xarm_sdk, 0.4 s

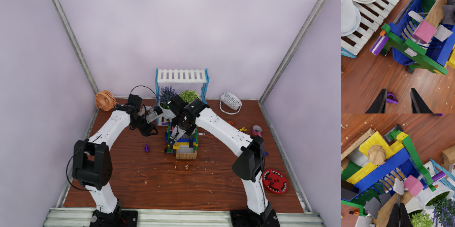R 358 6 181, 32 10 -94, 52 81 27, 3. L 371 140 154, 17 -54 -82, -85 -50 16, 34. Camera -115 58 882, 64 0 -77, 0 -100 0
right.set_servo_cartesian([358.5, 6.2, 181.1, 164.2, 12.0, 144.1])
right.set_gripper_position(25)
left.set_servo_cartesian([371.5, 140.3, 154.4, 169.1, -33.2, -53.5])
left.set_gripper_position(315)

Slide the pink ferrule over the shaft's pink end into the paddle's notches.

right.set_servo_cartesian([360.4, 6.6, 180.7, 163.4, 11.7, 143.7])
right.set_gripper_position(0)
left.set_servo_cartesian([371.4, 140.4, 154.4, 169.2, -33.1, -53.5])
left.set_gripper_position(313)
